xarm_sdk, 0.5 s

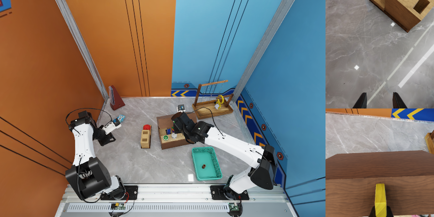R 321 -34 227, 75 13 -64, 17 -98 0, 11. L 250 359 173, 27 -32 -91, -77 -64 0, 31. Camera -127 59 879, 65 1 -76, 0 -100 -1
right.set_servo_cartesian([321.1, -33.7, 227.0, 179.8, -49.9, 10.1])
right.set_gripper_position(97)
left.set_servo_cartesian([250.1, 358.8, 173.1, -179.7, -24.9, -50.1])
left.set_gripper_position(286)

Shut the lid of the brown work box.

right.set_servo_cartesian([270.8, -43.0, 160.6, 179.8, -38.9, 11.1])
right.set_gripper_position(52)
left.set_servo_cartesian([250.1, 358.8, 173.0, -179.7, -24.9, -50.0])
left.set_gripper_position(290)
